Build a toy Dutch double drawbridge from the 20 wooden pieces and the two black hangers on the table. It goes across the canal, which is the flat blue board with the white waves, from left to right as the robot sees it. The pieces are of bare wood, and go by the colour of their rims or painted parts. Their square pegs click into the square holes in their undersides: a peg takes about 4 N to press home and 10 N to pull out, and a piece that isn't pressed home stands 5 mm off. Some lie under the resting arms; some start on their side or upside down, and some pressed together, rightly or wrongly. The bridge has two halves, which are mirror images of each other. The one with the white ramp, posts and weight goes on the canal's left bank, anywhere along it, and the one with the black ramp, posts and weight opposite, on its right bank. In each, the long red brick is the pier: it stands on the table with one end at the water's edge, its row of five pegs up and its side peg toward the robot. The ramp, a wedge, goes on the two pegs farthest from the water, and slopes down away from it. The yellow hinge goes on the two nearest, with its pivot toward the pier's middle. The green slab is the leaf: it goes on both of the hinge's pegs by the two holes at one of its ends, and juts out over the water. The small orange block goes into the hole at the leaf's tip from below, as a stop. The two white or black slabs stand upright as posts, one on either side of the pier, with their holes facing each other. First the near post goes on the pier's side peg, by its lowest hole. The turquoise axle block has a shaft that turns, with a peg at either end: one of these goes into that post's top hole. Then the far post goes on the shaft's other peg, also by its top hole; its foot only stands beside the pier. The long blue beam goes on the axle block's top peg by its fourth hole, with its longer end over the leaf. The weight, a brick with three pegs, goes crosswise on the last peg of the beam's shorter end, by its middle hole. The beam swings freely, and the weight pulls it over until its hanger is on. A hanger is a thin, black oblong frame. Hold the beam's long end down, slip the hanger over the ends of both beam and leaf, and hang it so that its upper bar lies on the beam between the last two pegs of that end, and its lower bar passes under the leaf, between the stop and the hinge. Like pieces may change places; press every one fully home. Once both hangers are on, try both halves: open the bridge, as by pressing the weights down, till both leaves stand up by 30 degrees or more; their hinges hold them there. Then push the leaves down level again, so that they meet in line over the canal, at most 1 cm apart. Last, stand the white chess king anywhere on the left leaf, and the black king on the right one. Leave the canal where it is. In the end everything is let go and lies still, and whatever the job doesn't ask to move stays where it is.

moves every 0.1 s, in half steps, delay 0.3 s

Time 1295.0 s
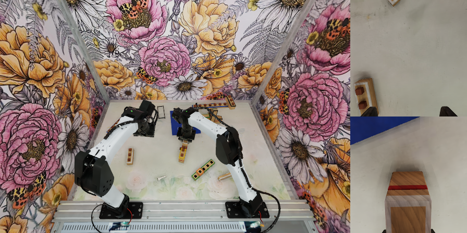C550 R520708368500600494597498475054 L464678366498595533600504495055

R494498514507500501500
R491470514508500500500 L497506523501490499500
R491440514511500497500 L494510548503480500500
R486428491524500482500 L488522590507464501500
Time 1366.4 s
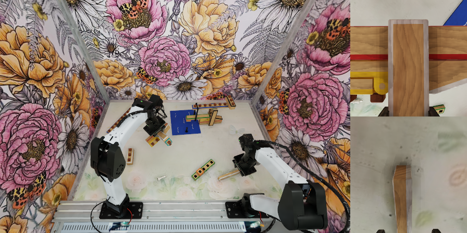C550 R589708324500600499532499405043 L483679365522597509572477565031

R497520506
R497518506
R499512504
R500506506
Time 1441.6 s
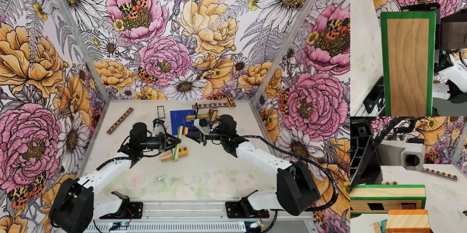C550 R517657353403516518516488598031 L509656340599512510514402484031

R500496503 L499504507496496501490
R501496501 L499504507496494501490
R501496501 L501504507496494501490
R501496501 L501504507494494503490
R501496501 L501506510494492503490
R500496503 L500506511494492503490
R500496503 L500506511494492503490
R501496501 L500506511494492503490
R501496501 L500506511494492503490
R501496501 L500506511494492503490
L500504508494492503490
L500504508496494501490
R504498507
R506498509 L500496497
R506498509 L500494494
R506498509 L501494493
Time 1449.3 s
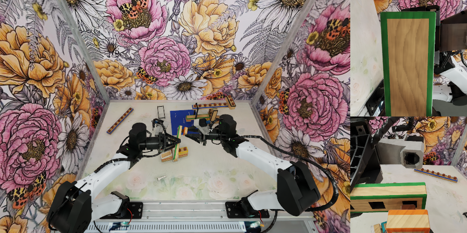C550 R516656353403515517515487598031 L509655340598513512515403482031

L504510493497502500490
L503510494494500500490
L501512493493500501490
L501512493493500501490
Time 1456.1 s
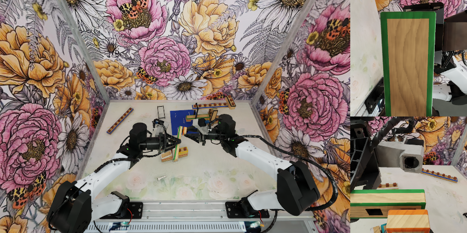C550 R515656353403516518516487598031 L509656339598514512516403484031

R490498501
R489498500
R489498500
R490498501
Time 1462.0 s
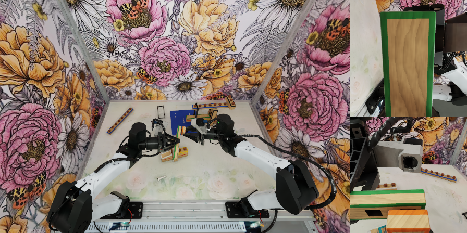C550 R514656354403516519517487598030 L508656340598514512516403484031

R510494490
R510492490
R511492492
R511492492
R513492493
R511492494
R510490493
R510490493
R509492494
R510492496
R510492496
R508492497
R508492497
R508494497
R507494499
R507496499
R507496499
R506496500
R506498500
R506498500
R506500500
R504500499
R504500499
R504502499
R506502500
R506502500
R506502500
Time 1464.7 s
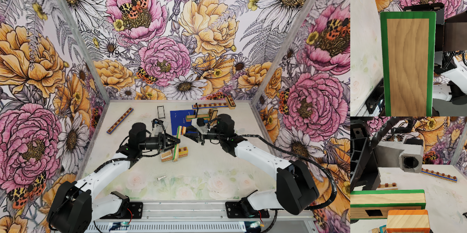C550 R514656354403516518516487598030 L508656339598514512516403484031

R504502499
R504502499
R501502496
R501502496
R501502496
R501500496
R501500496
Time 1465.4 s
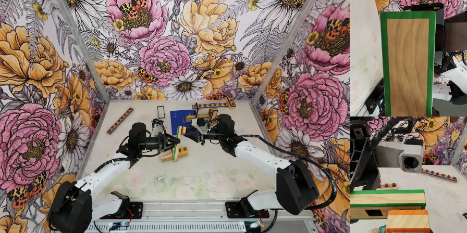C550 R514656354403516518516487598030 L508656339598514512516403484031

R501498496
R500498497
R500496497
R499496496
R500494497
R499494499
R499492499
R499492499
R499492499
R499492501
R499490501
R497490503
R497490503
R497490506
R497490506
R496490507
R497490508
R496490510
R496492510
R497492508
R497494508
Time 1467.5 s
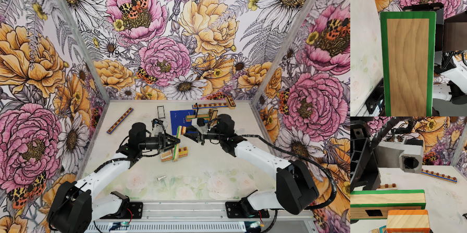C550 R514656354403516518516487598030 L508656340598514512516403484031

R497494508
R497496508
R497496508
R497498508
R497498508
R497498508
R499500507
R499500507
R499500504
hold
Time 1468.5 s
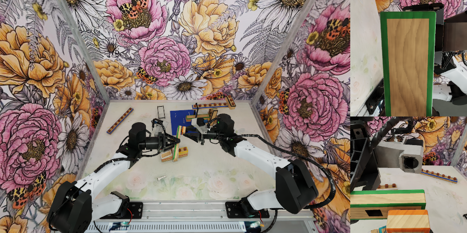C550 R514656354403516518516487598030 L508656340598514512516403484031

hold
R499500501
hold
R497500500
R499500499
R499498499
R497498497
R499498496
R499496496
R499496496
R499496496
R500494494
R500494494
R500492494
R500492494
R501490496
R501490496
R501490496
R503490497
R503488497
R503488497
R503488500
R503488500
R504488501
R504488501
R503490503
R503490503
R504490504
R503490506
R503492506
R503492506
R503494506
R503494506
R503496506
R503496506
R503498506
R503498506
R501498504
R503500503
R500500500
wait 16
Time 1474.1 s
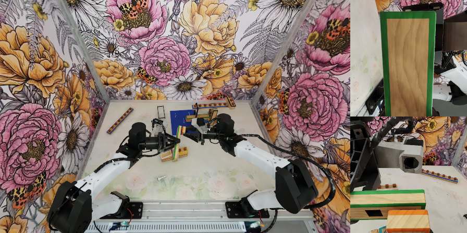C550 R514656354403515517516487598030 L508656340598514512516403484031

L503502500500502503490
R496494496501498501490 L509506489499508504490
R492486494506496503490 L513512479496514504490
R487480490508494506490 L516514468493518504490
R484474487511492506490 L517518458490524504490
R483470486513492507490 L523522452489522503490
R480468486513490507490 L527526448489518503490
R480468486513492507490 L521524448490522507490
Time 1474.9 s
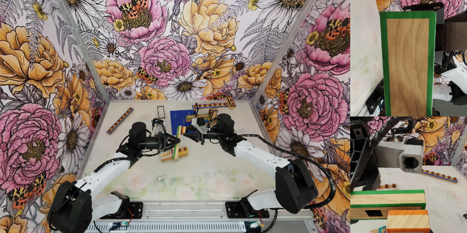C550 R514656354403515517516487598030 L508656340598515512517403484031

R482468487513492507490 L514522452489526511490
R482468490513494507490 L507518456487530507490
R482470490510494507490 L503518458486534500490
R483472491510496507490 L507522459484530493490
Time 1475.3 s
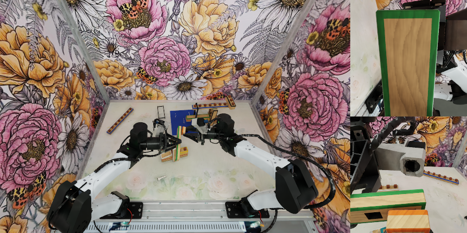C550 R514656353402515516514486598030 L510656339598516511517403484031

R483472491508496506490 L511526458484522490490
R483472491510496507490 L513524459486516497490
R484472493508496506490 L511524460487514504490
R489478497507498504490 L509520472490510507490
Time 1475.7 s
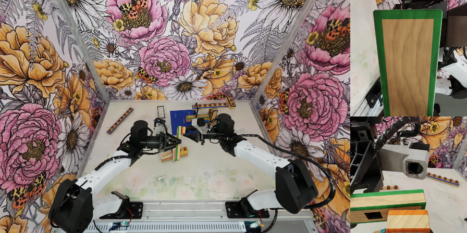C550 R514655353402514515513486598030 L509655338599514506515403483031

R492484500504500504490 L506516480493506507490
R493488501503502503490 L504514490496502507490
R494490503 L503514492496500507490
R497494503501502501490 L500512497497498506490
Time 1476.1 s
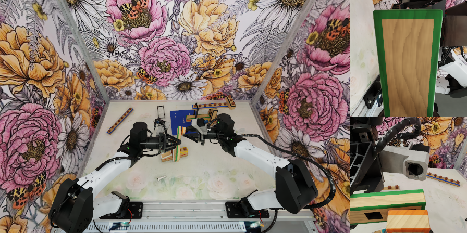C550 R513655353402514515513486598030 L509655338599513506514402483031

R499498504500504500490 L500510503499494504490
R500500506497504500490 L499506507501492504490
R501504507496506499490 L496504513501490504490
R503506508496506499490 L494504514501488504490
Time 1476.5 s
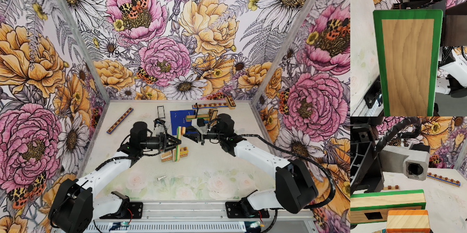C550 R513655353402514515513486598030 L509656338599514506515402483031

R503506508496506499490 L494504514501488504490
R503506508496506499490 L496504513501488504490
R503506508496506499490 L496504513501488504490
R503506508496506499490 L494504514501488504490
R503506508496506499490 L494504514501488504490
R503504508496506499490 L496504513501488504490
R504504507496504499490 L496504513501488504490
R503504506496504499490 L496504513501488504490
R501502504499502499490 L497502506501498504490
R500500500500500500490 L499500499500506506490
R496490499504500501490 L503504486497516506490
R492482497507498504490 L507508470494524506490
R486474494511496506490 L510512456490530504490
R483464491517494509490 L513516439486534503490
R482460490517492509490 L517522432484532501490
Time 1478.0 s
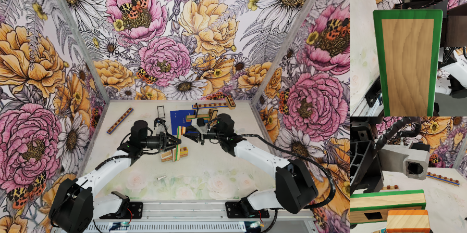C550 R514656353402515516514486598030 L509655339599516505517403484031

R479456490518492510490 L521528428484528501490
R480456491518494510490 L517522427484530504490
R480458491520494509490 L512518429484534507490
R482458496518496510490 L509516435483538503490
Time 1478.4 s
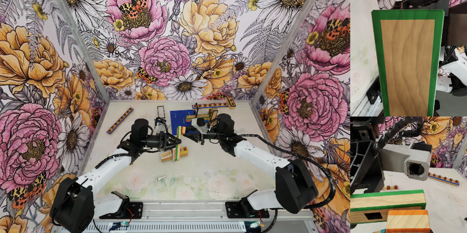C550 R513655353402514515513486598030 L509655338598517503517403484031

R483458497518498510490 L504512439479542496490
R484460499517498509490 L509520441480538491490
R483462500517498509490 L513526442480530491490
R483462500518498507490 L514524441483524497490
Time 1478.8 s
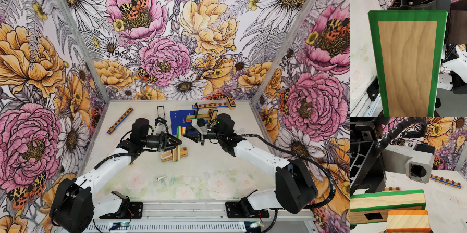C550 R513655352402514514512486598030 L510655337598518500518403484031

R483462500517498509490 L513522442483524503490
R487470501514500506490 L510518456487516504490
R492476503510500504490 L507516467491510506490
R493482504508502503490 L504514476496506504490
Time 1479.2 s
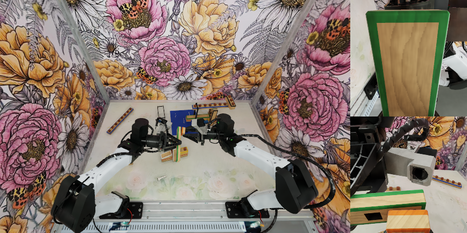C550 R513655352402514513511486598030 L510655337599515498514402483031

R494484503508502503490 L506512480496506504490
R497488506506502503490 L503510486499502504490
R497492506504502501490 L503508492499500504490
R500496506503504500490 L501508496501496504490
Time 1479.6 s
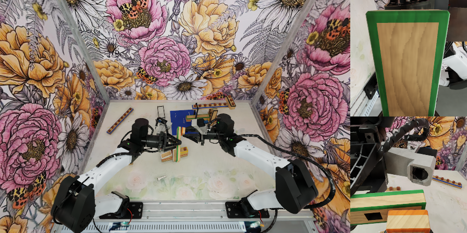C550 R513655352402514513511486598030 L510655337599515498515402484031

R501498507 L499506501503494503490
R504502507500504500490 L499504507504490504490
R504504507 L497504508506490503490
R504504507 L497504508506490503490
R504504507 L497504508506490503490
R504504507 L497504508506490503490
R504504507 L497504508504490504490
R503504506 L497504508504490504490
R503504506 L497504508504490504490
R503504506 L497504508504490504490
R503504506 L497504508504490504490
R501502504 L499502504504498504490
R500498500500500500490 L499500499503506506490
R496488501506500503490 L501504482497516506490
R493480501510500504490 L507508465493526507490
R489470500514498506490 L510510448487532504490
R483460497517498509490 L513514431482536501490
R480456497518498510490 L516520422482534499490
R480450500521498510490 L520526418479530499490
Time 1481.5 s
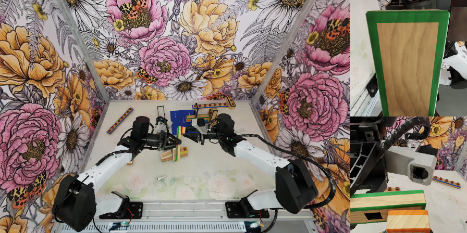C550 R513655352402513514512485598030 L509655337598519496518403483031

R482452501521500510490 L514518421480534500490
R480452503521500510490 L507510422480538503490
R482452507521504510490 L506508429476542499490
R483452508520504509490 L504506434473542493490
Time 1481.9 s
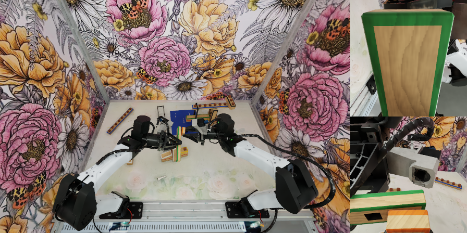C550 R513654351402513512510485598030 L510655336598519494517403483031

R484456510520506509490 L510516434473536490490
R484456510520506509490 L514524435476526490490
R486456511520506509490 L516522436479524496490
R484454513520506509490 L511518438480524503490
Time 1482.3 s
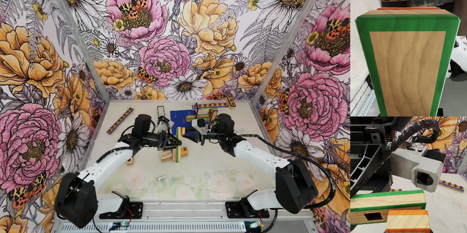C550 R512654351401512511509485598030 L510654335598519488517403483031

R491462514516508507490 L510514456486516506490
R494472514511508506490 L507512467491510506490
R497478517510508504490 L506510480496506504490
R499482516508508503490 L506510483496504504490
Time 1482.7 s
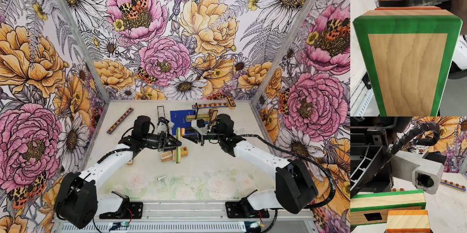C550 R512654350401513510508485599030 L510654335598516488514402484031

R499486516507508501490 L504508490499500504490
R501490516504508501490 L503508494500498506490
R503494514503508500490 L501506501503494506490
R504496516503508500490 L500506506504492504490
R506500514501508499490 L500504511506490506490
R507504516499508499490 L497504517507486504490
R506504514499508499490 L499504516507486504490
R504504513499508499490 L499504516507486504490
R504504513499508499490 L499504516507486504490
R504504513499508499490 L499504516507488504490
R504504513499508499490 L499504516507488504490
R504504513499508499490 L499504516507488504490
R504504513499506499490 L499504516507488504490
R504504513499508499490 L499504516508488506490
R501500507501504499490 L500504508504492504490
R500498503501500499490 L500502503503496503490
R497494500503496500490 L503502497500500500490
R496492499504492499490 L503502492497504500490
R499492499503490497490 L503502494
R500492500504488496490 L501502496499502501490
R500494503504486496490 L501502496
R499494501506484497490 L501504499
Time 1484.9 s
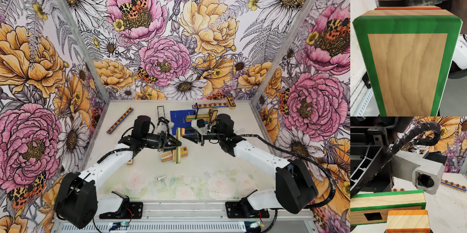C550 R512654350401513509507485599030 L510654334598516487514402484031

R497496500506486497490 L503506497
R499496499504490499490 L501506496
R499498499504494499490 L501506496
R499498499506494500490 L501506496
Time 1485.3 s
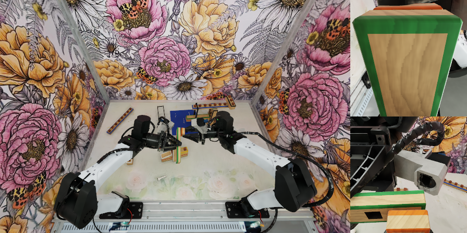C550 R512653350401515504502485599030 L510654334598516487513402483031

R499498499506494500490 L500506497
R499498499506494500490 L501506496
R499498499506494500490 L501506496
R499498499506494500490 L501506496
R492492494504494499490 L504506493496502501490
R484486490504492499490 L506504489497506500490
R482484490506492500490 L507506484494508500490
R479480487507490501490 L509508480494510500490
R477478483508488503490 L511510477493512501490
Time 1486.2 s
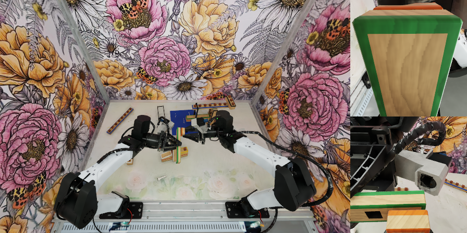C550 R512653350401515504502485599030 L510654334598516487513402483031

R476476482511486503490 L511510475492512500490
R477476483511482503490 L513510476492512500490
R477476483513478504490 L513512476493512501490
R477480483510482507490 L513512476490512501490
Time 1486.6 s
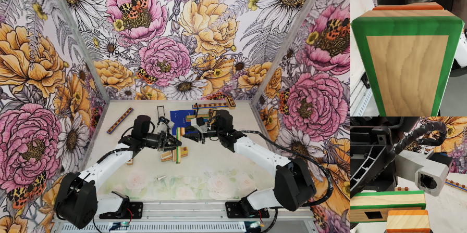C550 R512653350401516504501485599030 L510653334598515487513402483031

R477484483508488511490 L511514475490512501490
R480482483507494510490 L513514476490510501490
R480482483506500506490 L511514477490510504490
R482482482507496499490 L511516477490510504490
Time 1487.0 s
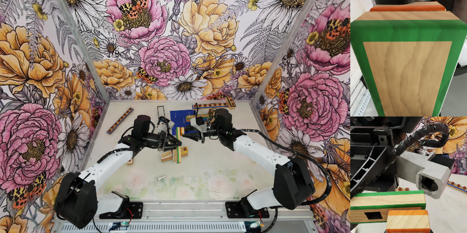C550 R512652350401516501499484599030 L510653334598515486512402482031

R483482483509492494490 L511516477492510503490
R487486487507494496490 L509514483493506504490
R490490493506496500490 L506512489494504503490
R493494496503498503490 L504512493497502503490
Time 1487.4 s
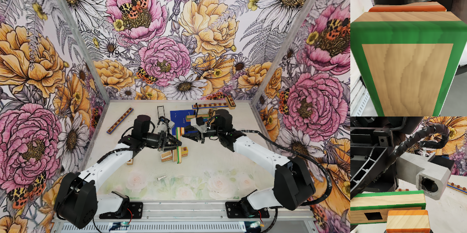C550 R512652350401516502500484599030 L510653334598514486512402483031

R494498497503500503490 L504510496
R497502500500502503490 L501508499497500503490
R501506504499506501490 L500508503500498503490
R503506506497506500490 L499506504500496503490
R503506506499506499490 L499506504
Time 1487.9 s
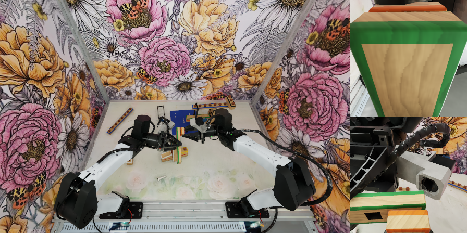C550 R512652350401517502499485599030 L510653334598514485512402483031

R503506506499506499490 L499506504
R503506506499506499490 L499506504
R503506506499506499490 L499506504
R503506506499506499490 L499506504
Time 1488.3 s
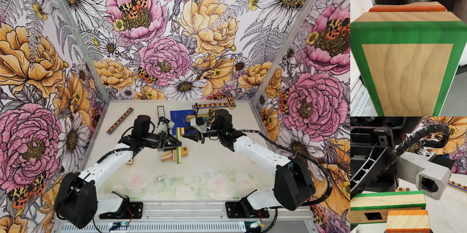C550 R512652350401516502500485599030 L510653334598515485512402483031

R503506506499506499490 L499506504
R503506506499506499490 L499506504
R503506506499506499490 L499506504
R503506506499506499490 L499504501500498503514
R503506506499506499490 L499502501500500500507
R503506506499506499490 L499502501500500500506
R503506494 L494504514497492503500
R501506490 L491504528499488504500
R501506490 L491502537499488504500
R501506490 L491500545499488504500
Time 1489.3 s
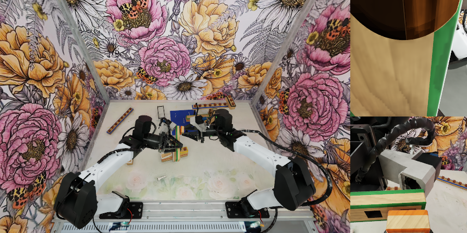C550 R512653352402517507505487599030 L511652331597513481509402482038

R501506490503494500490 L490498549496488504500
R501506487503494500490 L490498544497488506500
R501506487503494500490 L487498544497486506500
R501506487501494499490 L486498545499486504500
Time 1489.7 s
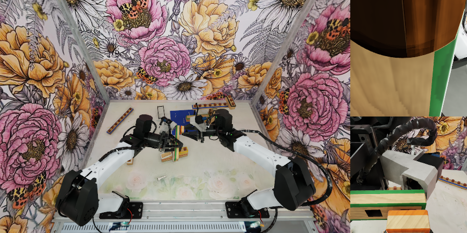C550 R512653352402517508506486599030 L511652333597513479509402481038

R503508486501494499490 L486498548500484506500
R501508484501492499490 L487498549500484506500
R501508484501492499490 L487496549500484506500
R501508484499492499490 L487498544500484506500
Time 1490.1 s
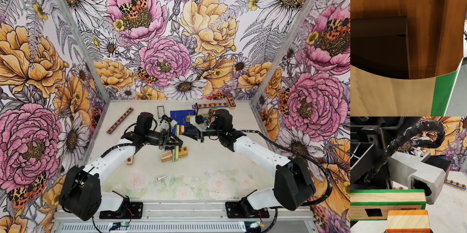C550 R512652353402516509506485599030 L511652335597512478508402482038

R501510484499492499490 L487500538500484506500
R501510484499492499490 L489500534500484506500
R501510484499492499490 L489500534500484506500
R501510484499492499490 L487500532500484506500
